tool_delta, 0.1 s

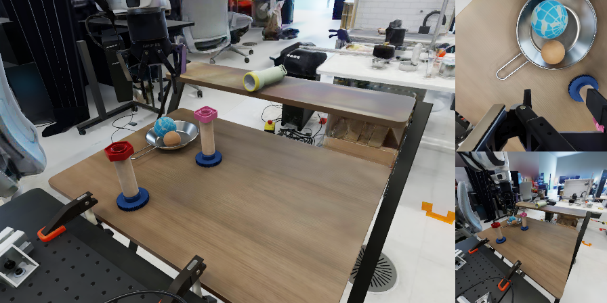R -160 245 621, 3 100 -6, 95 -1 30, 60. Camera 401, -2 55 84, 100 4 0

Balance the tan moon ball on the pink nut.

R518509540501504513500
